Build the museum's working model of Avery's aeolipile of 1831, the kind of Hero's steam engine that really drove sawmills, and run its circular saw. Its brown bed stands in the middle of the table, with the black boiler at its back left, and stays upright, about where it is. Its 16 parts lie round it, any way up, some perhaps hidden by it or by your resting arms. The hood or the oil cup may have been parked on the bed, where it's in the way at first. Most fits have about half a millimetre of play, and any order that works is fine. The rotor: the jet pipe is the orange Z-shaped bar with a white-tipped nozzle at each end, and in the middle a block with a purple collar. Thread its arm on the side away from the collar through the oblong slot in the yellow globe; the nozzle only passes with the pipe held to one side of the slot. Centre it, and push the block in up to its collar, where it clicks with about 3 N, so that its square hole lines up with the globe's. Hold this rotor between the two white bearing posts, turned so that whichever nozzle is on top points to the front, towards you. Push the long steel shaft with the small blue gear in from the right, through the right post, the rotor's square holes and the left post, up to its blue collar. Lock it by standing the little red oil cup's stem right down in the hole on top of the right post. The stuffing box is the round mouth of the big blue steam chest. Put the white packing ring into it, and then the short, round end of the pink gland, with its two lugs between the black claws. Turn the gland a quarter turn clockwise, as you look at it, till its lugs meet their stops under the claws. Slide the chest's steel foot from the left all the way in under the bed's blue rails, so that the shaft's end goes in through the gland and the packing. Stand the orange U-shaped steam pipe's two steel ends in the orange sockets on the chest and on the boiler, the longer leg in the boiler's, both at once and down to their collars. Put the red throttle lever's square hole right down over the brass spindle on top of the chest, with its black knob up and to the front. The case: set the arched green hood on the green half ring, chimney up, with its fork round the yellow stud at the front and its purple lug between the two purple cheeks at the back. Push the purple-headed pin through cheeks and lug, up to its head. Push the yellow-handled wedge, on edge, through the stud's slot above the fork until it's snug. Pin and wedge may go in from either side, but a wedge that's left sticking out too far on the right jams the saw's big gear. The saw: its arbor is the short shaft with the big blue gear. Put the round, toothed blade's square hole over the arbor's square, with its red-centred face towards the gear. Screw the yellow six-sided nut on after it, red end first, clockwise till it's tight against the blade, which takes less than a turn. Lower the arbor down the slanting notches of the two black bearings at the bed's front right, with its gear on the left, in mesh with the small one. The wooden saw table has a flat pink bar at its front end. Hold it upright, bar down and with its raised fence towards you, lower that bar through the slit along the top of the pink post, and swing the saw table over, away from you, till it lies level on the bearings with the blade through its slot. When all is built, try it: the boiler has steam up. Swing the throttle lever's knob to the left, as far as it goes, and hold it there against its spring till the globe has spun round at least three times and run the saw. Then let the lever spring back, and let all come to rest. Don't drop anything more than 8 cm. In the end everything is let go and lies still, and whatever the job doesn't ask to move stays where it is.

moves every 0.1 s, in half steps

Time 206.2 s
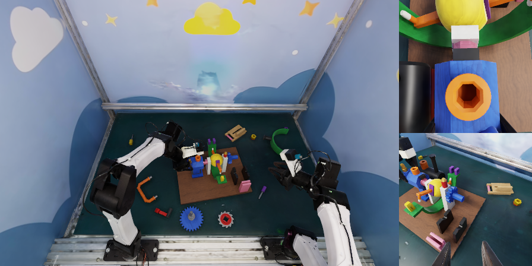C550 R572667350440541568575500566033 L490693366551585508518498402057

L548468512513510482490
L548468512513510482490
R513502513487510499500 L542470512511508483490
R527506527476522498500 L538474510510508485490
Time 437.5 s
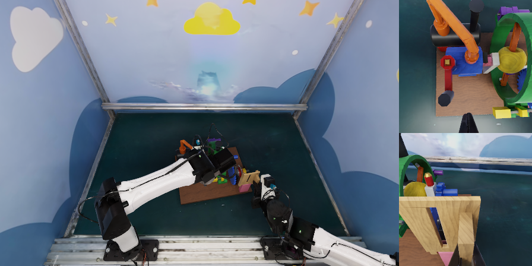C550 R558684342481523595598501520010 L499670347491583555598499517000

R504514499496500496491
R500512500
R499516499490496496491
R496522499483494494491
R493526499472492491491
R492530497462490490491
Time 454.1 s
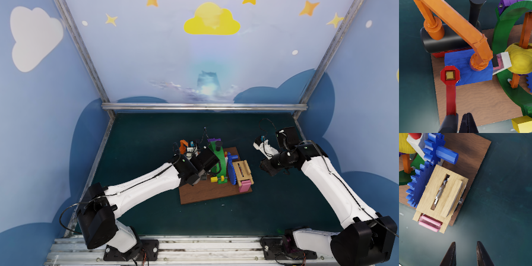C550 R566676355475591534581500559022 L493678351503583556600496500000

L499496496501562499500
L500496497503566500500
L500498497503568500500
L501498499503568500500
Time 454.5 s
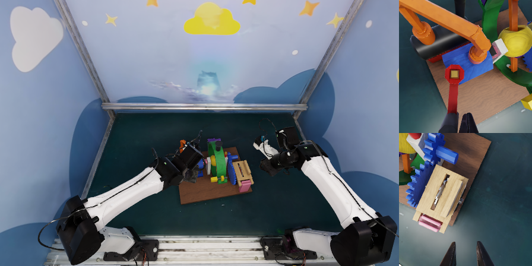C550 R566676355475591534581500559022 L489678350519583553596495473000

L501498499503570500500
L503498500503570500500
L503500500504570499500
L501498504504568499500
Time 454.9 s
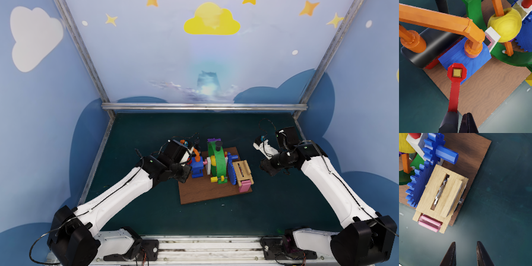C550 R566676355475591534581500559022 L484678351532583545585495447000

L499498507507564499500
L496496513508560500500
L494498517507556501500
L496500518506552503500
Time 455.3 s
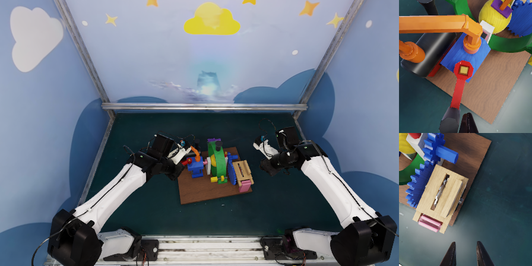C550 R566676355475591534581500559022 L480678353541583538571498429000

L500498523504546501500
L508492520506540500500
L513490516506532497500
L517488511504524496500
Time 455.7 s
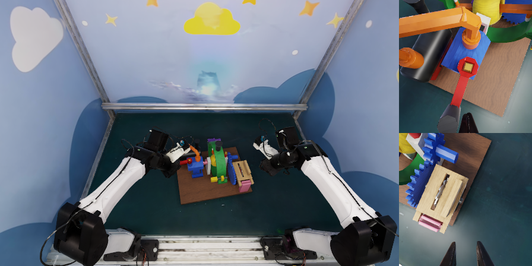C550 R566676355475591534581500559022 L478679355544584532559499419000

L517488511503516494500
L517488511503510494500
L517488511503508494500
L515488513503506494500
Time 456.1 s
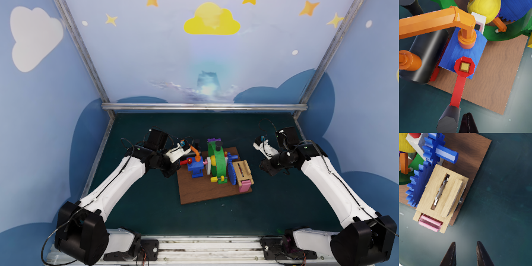C550 R566676355475591534581500559022 L478679355546584530556500417000

L515488513503506494500
L514490511503504494500
L511492509
L507494507
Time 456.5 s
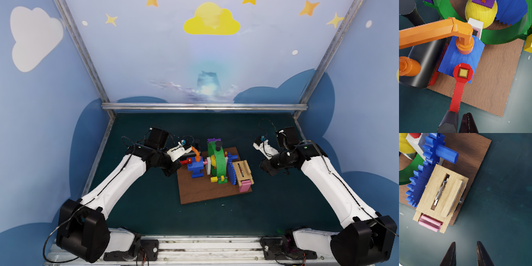C550 R566676355475591534581500559022 L480678356548583529554498416000

L504496507
L503496506
L501498504
hold
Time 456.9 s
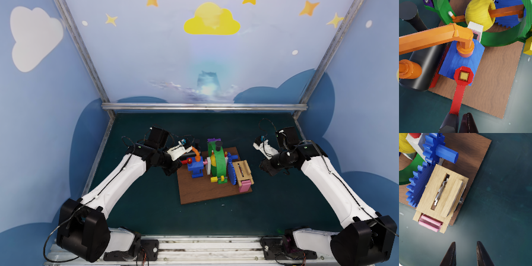C550 R566676355475591534581500559022 L480678356548582530554499416000

hold
hold
hold
hold
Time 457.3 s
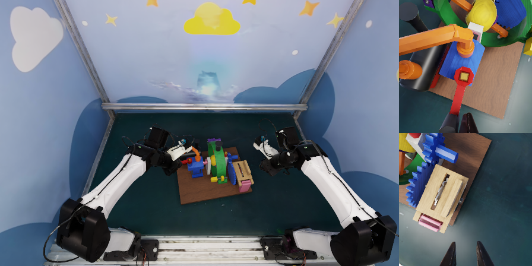C550 R566676355475591534581500559022 L480678357549582530554499416000

hold
hold
hold
hold
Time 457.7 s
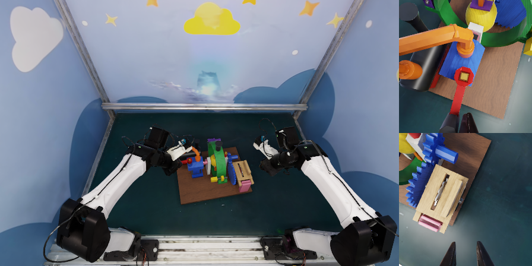C550 R566676355475591534581500559022 L480678357549582530554499416000

hold
hold
hold
hold
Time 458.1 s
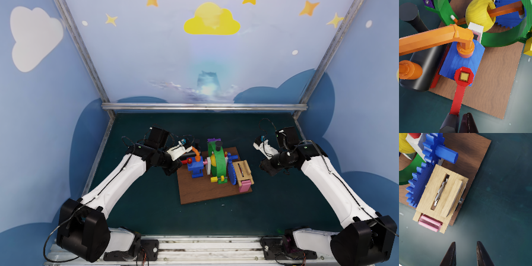C550 R566676355475591534581500559022 L480678357549582530554499416000

hold
hold
hold
hold
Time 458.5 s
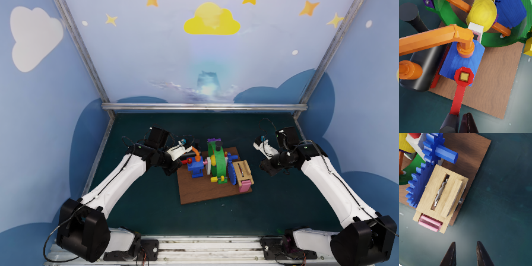C550 R566676355475591534581500559022 L480678357549582530554499416000

hold
hold
hold
hold
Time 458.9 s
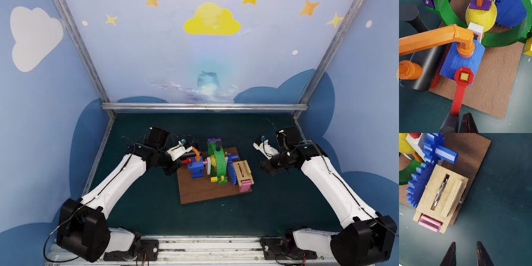C550 R566676355475591534581500559022 L480678357549582530554499416000

hold
hold
hold
hold
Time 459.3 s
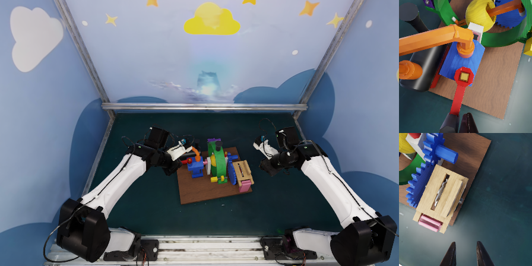C550 R566676355475591534581500559022 L480678357549582530554499416000

hold
hold
hold
hold
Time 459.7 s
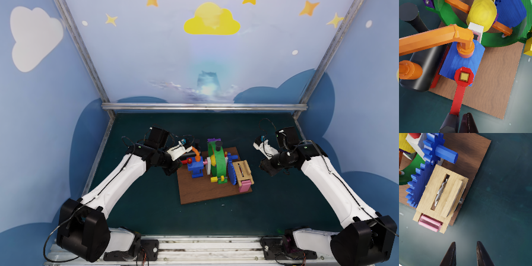C550 R566676355475591534581500559022 L480678357549582530554499416000

hold
hold
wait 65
L497500506501488501500
L493498510503474503500
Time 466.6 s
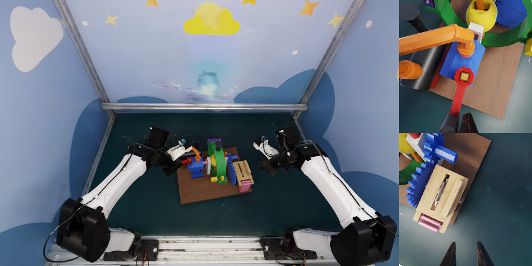C550 R566676355475591534581500559022 L480678357548582530555499417000

L491498508506452503500
L489496508507434504500
L490494499508418500500
L493494493506408497500
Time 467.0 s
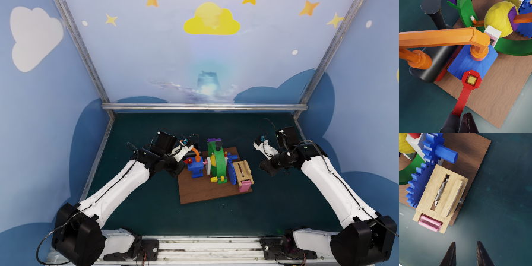C550 R566676355475591534581500559022 L482677356535583544575504434000

L496500484504406496500
L496502482503404494500
L497506480501404496500
L496510482499406496500
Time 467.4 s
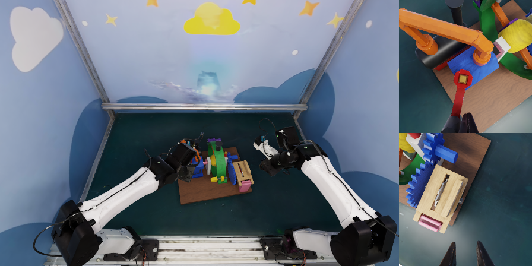C550 R566676355475591534581500559022 L487677352517582555594503467000

L500508486497408500500
L499506487497412500500
L504498484497424503514
L504494479496434504506
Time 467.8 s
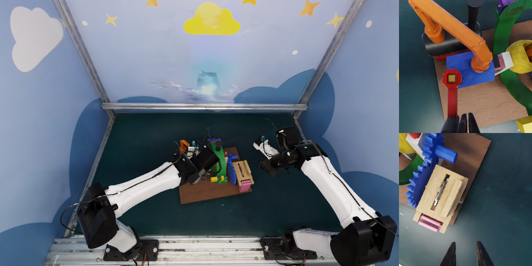C550 R566676355475591534581500559022 L494677352498582557600501502005

L504478470494452506508
L502468462494464508500
L497454455496478507519
L496448450497488508514
